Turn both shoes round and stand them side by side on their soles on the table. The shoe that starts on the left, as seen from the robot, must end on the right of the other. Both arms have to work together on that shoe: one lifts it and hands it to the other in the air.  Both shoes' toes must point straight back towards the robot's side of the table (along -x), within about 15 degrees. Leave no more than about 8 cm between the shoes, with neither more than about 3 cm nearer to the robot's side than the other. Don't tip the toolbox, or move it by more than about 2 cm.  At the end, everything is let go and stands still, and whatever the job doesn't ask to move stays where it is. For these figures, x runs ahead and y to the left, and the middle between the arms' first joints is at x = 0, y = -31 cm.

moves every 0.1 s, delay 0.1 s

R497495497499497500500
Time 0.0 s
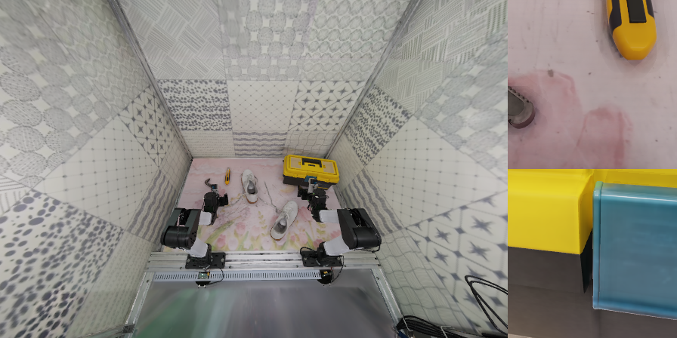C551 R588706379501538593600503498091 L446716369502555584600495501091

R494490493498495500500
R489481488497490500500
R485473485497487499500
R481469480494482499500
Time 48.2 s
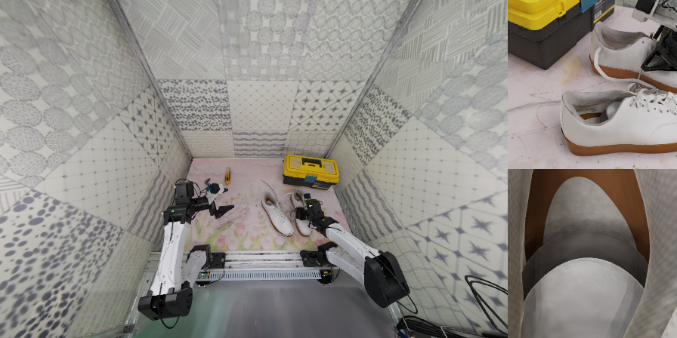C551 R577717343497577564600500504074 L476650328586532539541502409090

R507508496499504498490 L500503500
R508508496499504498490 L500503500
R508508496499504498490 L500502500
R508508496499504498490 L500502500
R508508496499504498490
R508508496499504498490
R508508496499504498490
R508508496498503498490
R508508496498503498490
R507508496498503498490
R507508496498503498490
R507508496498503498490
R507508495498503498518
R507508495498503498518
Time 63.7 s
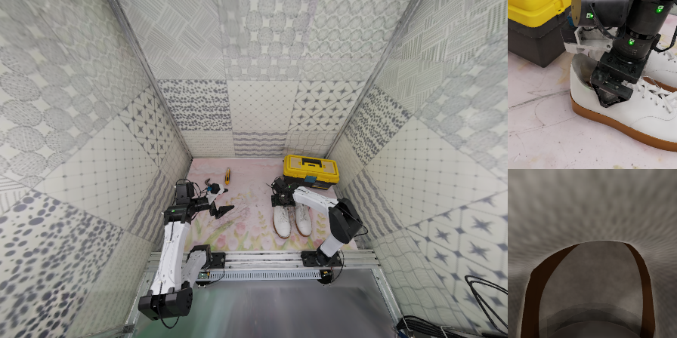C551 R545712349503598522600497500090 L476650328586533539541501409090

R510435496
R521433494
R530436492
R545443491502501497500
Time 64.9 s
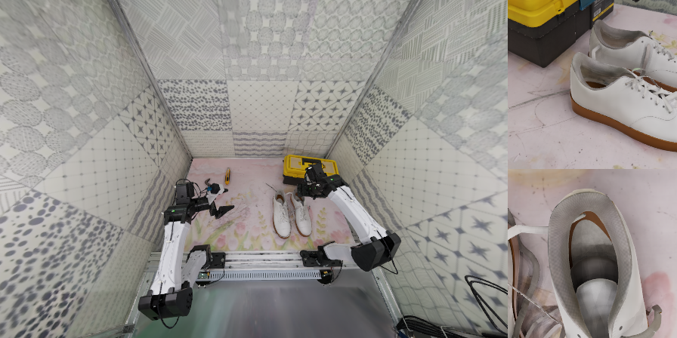C551 R577677349505593537600497493090 L476650328586533539541501409090

R529484502513494500500
R523486503512494500500
R517488502510494500500
R512489502509494500500
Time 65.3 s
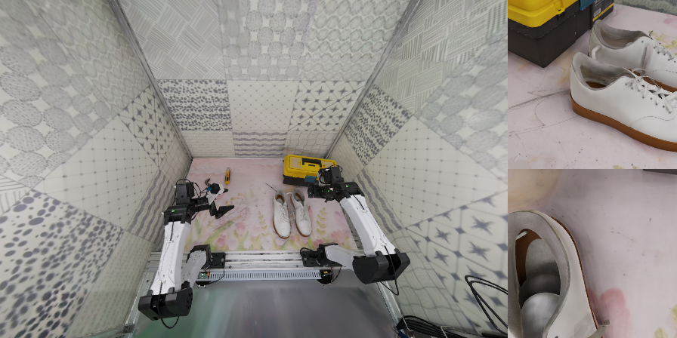C551 R589674348506589546600497493090 L476650328586533539541501409090

R509489502508495500500
R507490502508496500500
R506490502507496500500
R505490502507497500500
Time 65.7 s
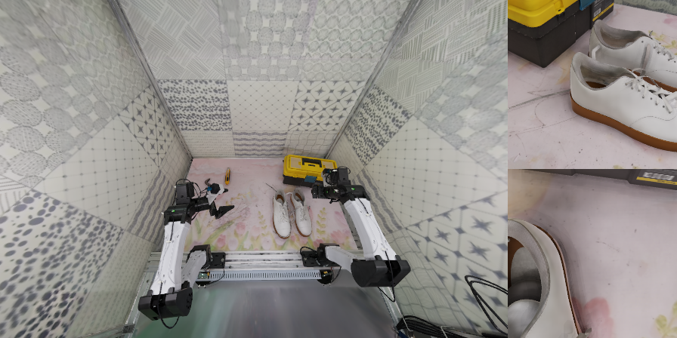C551 R593673348505587549600497495090 L476650328586533539541501409090

R506490502507497500500
R506491501507497500500
R504491501506497501500
R500491502505497501500
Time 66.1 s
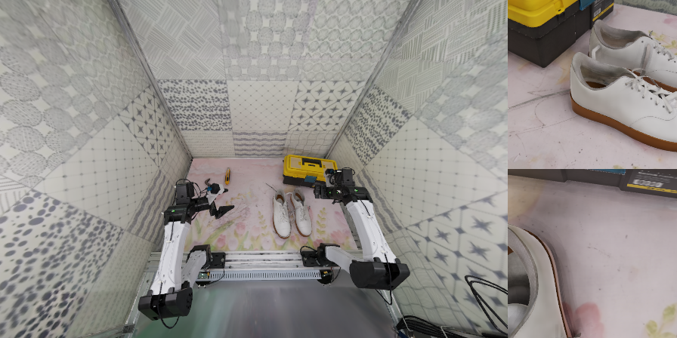C551 R596673348505585552600497495090 L476650328586533539541501409090

R498492502505497501500
R497492502505498500500
R498492502505498500500
R498492501504499500500
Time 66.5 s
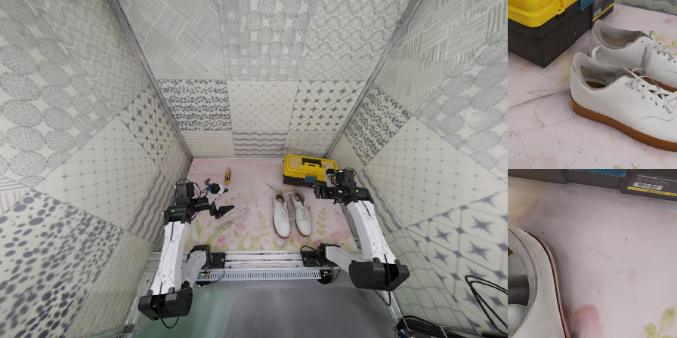C551 R596672349504585552600498496090 L476650328586533539541501409090

R498492501504499500500
R498492501504499500500
R498492501504499500500
R498492501504499500500
R498492501504499500500
R499493501504499500500
R499494501503499500500
R499497501
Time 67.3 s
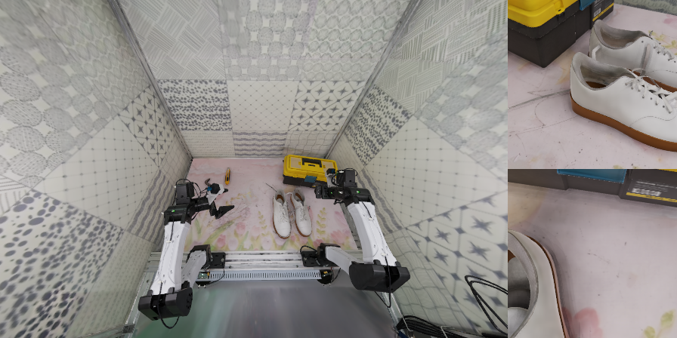C551 R596671349504584555600498496090 L476650328586533539541501409090

R499499501
R499499502
R499499501
R498499501
R499499501
R499499501
hold
R499499501
R499499501
R499499501
R499499501
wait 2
